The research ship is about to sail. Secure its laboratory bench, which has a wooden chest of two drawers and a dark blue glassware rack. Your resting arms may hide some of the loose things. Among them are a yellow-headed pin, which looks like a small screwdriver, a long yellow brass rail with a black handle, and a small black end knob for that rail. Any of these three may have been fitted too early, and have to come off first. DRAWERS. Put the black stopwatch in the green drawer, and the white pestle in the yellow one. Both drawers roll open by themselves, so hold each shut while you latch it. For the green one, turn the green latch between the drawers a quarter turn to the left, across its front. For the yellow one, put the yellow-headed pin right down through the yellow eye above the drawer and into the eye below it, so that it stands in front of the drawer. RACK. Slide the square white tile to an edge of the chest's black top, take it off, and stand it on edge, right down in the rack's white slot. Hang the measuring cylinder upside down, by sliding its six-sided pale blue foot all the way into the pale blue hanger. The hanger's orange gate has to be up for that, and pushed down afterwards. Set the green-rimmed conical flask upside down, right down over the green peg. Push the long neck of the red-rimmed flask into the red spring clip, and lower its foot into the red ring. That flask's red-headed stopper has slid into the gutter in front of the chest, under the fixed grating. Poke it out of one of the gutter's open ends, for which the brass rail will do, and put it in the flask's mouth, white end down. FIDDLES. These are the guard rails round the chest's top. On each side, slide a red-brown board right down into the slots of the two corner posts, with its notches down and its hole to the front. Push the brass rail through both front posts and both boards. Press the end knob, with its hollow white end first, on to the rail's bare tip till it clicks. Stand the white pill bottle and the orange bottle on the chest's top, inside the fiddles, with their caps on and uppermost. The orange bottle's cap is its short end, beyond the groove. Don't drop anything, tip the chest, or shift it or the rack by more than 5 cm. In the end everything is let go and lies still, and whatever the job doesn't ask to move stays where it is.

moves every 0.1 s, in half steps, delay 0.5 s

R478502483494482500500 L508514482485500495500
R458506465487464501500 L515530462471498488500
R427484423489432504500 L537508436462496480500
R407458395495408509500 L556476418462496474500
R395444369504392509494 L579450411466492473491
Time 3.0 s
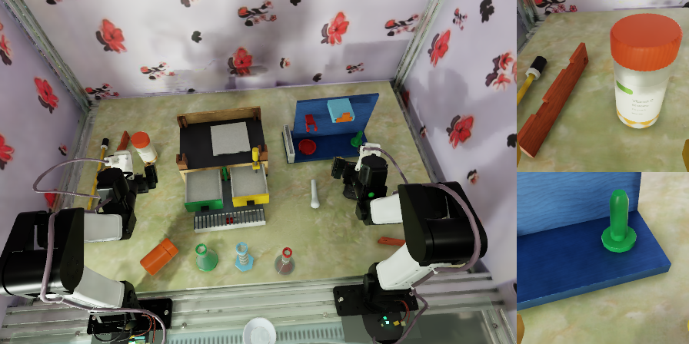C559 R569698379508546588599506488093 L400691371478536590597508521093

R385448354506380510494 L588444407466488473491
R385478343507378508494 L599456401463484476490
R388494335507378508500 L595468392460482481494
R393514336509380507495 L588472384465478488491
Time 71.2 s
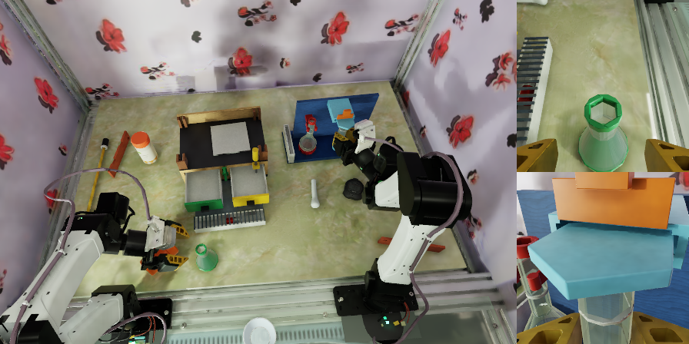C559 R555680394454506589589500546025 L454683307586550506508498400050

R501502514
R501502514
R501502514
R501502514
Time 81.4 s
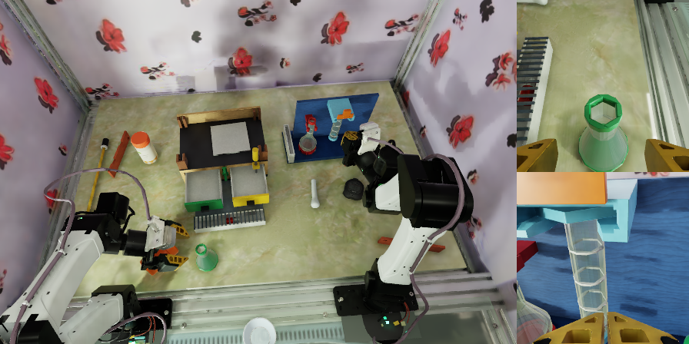C559 R560680390467512594594505533000 L454683307586550506508498400050

R498446507445528481500
R497436531457526483500
R492440546464522486500
R495486543474516493500
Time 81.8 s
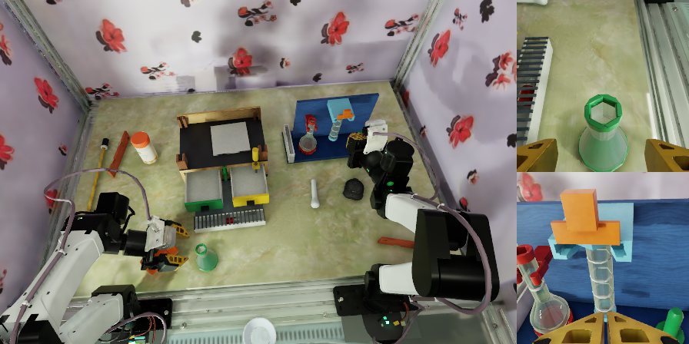C559 R560671383474525593596506526000 L454683307586550506508498400050

R496510534483512496500
R501532513490508497500
R500528506497504499500
R501524502
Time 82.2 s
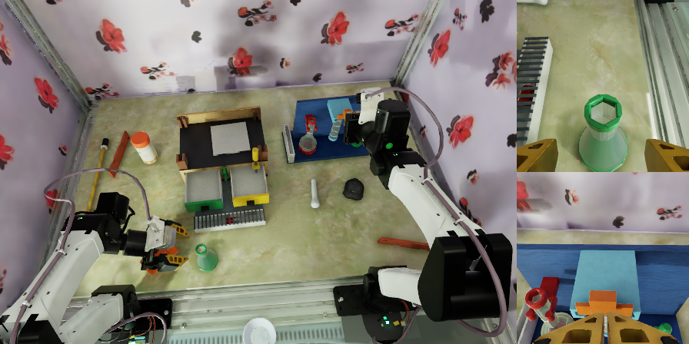C559 R556654390484541590599502516000 L454683307586550506508498400050

R502530499
R501534497502502499500
R502538495497502499500
R502532493
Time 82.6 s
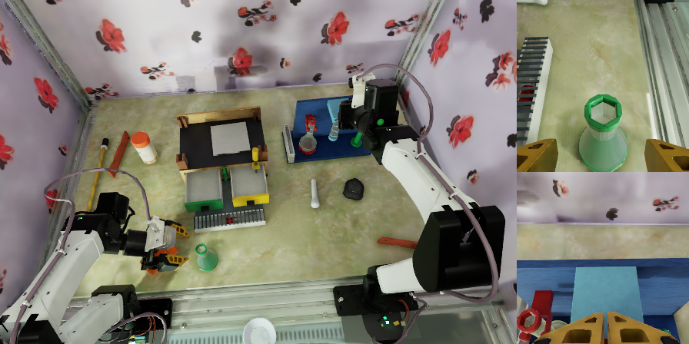C559 R555656396490550586599501512000 L454683307586550506508498400050

R502530493
R502530493
R502528493
R502528493
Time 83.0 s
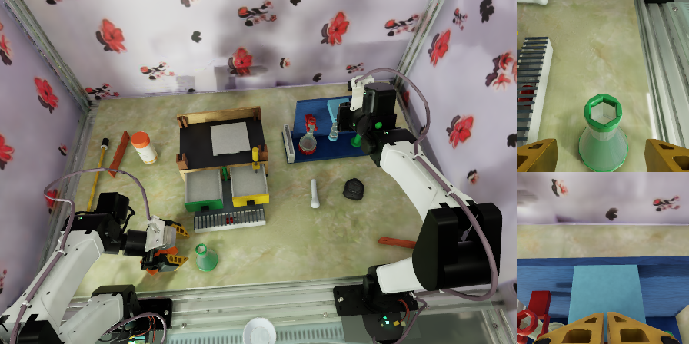C559 R555657396489548587599501512000 L454683307586550506508498400050

R502526493
R502518495
R502514495
R502514495
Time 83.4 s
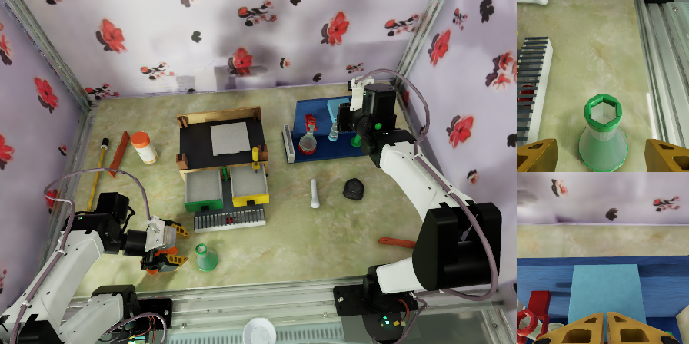C559 R555657396490548587599501512000 L454683307586550506508498400050

R502514495
R502514495
R502514495
R502514495
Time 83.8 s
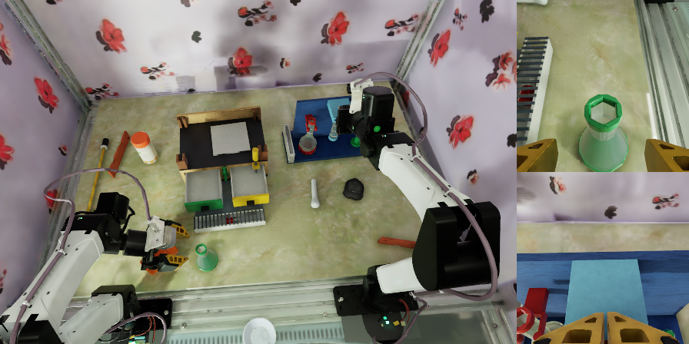C559 R555659396490548587599500511000 L454683307586550506508498400050

R502514495
R500512496
R501512491491500499500
R502512488489500500500
R503496480487500499500
R504478473485500500500
R505458457487500499500
R507438446491500499500
R506426448500500500500
R505412464512500502500
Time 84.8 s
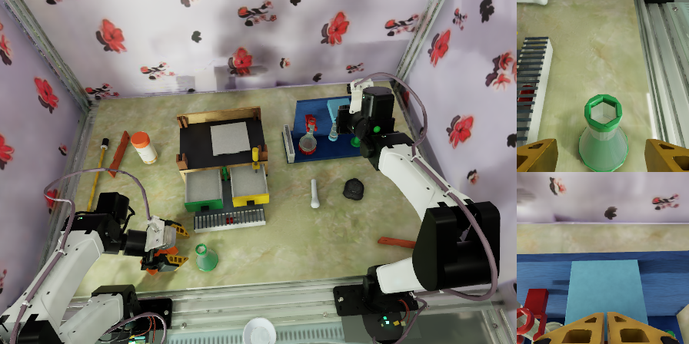C559 R555659396490548587599501511000 L454683307586550506508498400050

R502400488523500504500
R499396503527500504500
R497400510529500504500
R497400514530500505500
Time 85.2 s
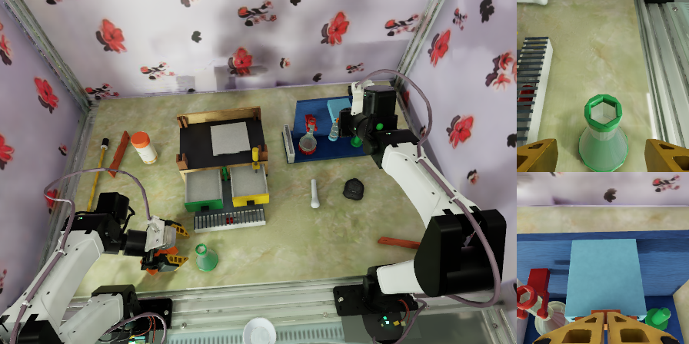C559 R556660390491557582599500511000 L454683307586550506508498400050

R497400514530500505500
R497398514532498505500
R497408514529498504500
R497434510520498503500
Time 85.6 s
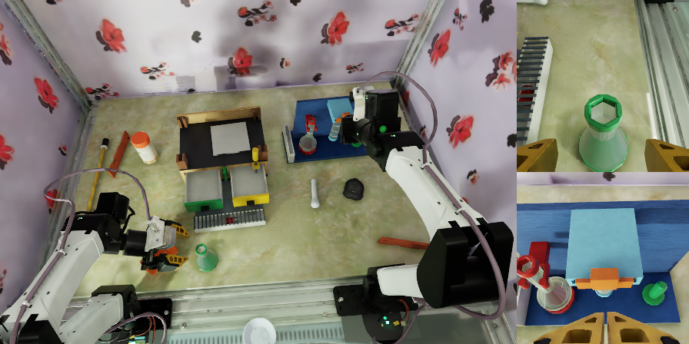C559 R556661385492562578599500510000 L454683307586550506508498400050

R495466510513498501500
R497490508
R498502505
R499504503
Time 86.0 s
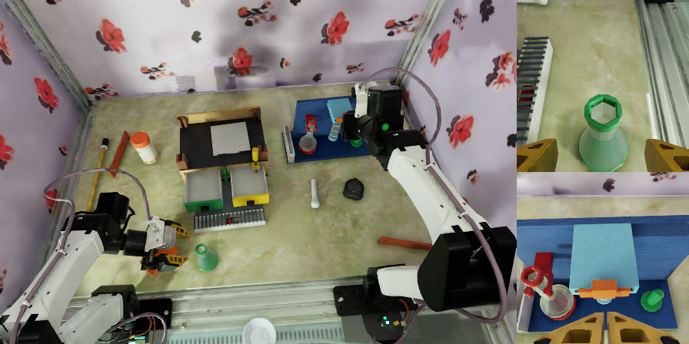C559 R556655386491557581599501510000 L454683307586550506508498400050

R496508501
R498510501
R498510501
R500512500
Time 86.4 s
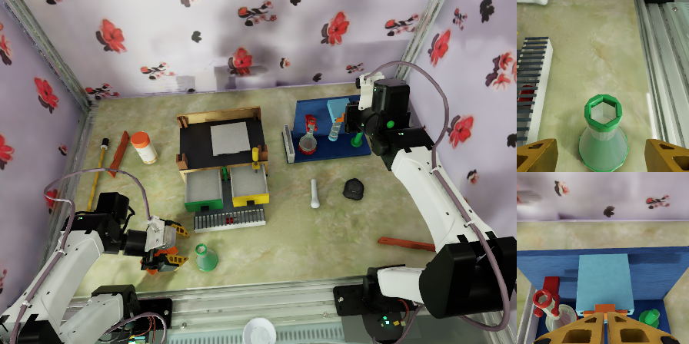C559 R556648387491551586599501510000 L454683307586550506508498400050

R500512500
R500512500
R499512498
R500510500
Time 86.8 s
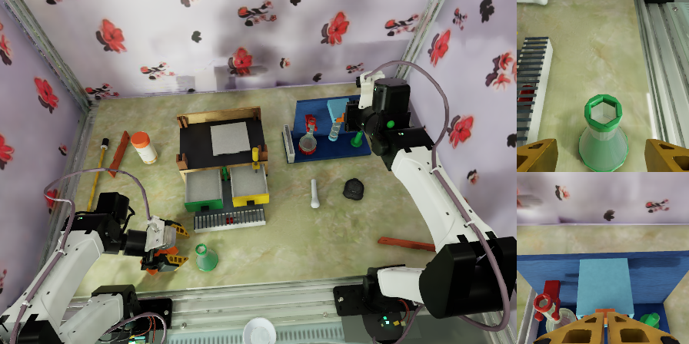C559 R556647387491550586599501510000 L454683307586550506508498400050

R500510500
R500510500
R500510500
R500508500
R500506500
R498504501
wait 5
L506502510502496499500
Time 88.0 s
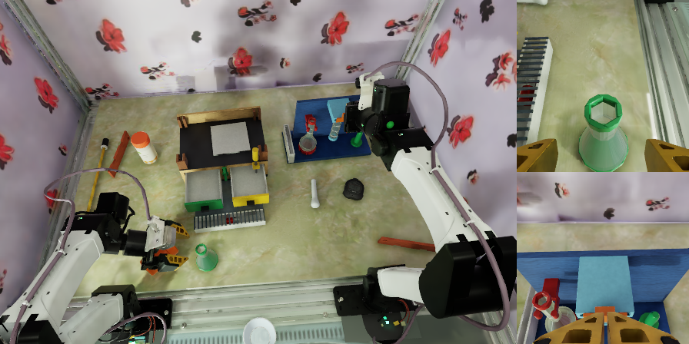C559 R556648387491550586599500510000 L454683307586550506508498400050

L513506523502492499500
L527512526502490499500
L536518520502490499500
L529518514500490500500
L523518515498490501500
L518518514498492501500
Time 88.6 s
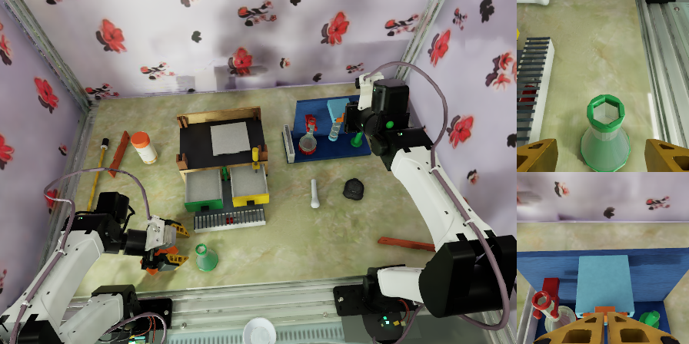C559 R556648387491550586599500510000 L454683308586550507509499400050

L519520505498494501500
L517520504
L510514505501494502500
L505512502503496501500
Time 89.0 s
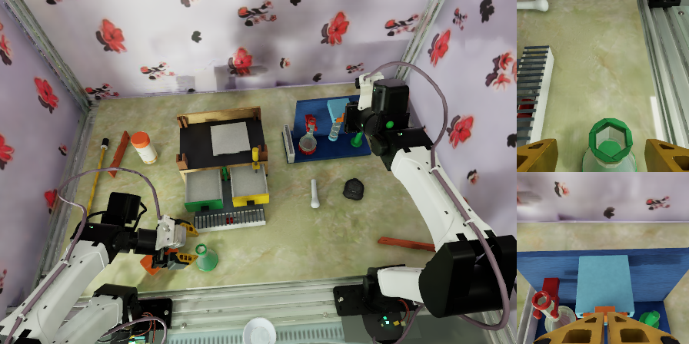C559 R556648387491550586599500510000 L460684310587549508509500400050

L504514499501498504500
L505518490501500504500
L504520488500502504500
L501516491
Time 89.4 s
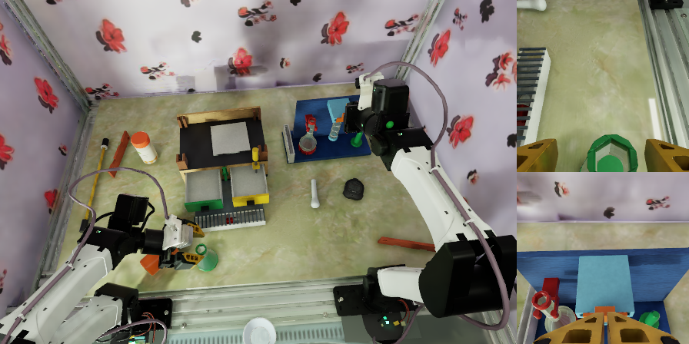C559 R556648387491550586599500510000 L463686309587549507509498400050

L499512498
L499512498
L499512498
L499512498
